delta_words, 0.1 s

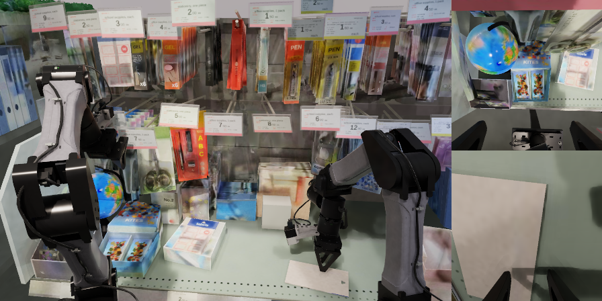R 267 624 715, -10 98 -15, 19 17 97, 41. L -294 323 711, 5 88 46, 100 -2 -8, 92. Camera 642, 0 38 93, 100 0 0

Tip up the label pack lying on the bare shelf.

R left 6 down 9 near 10 tipaway 1 close 1
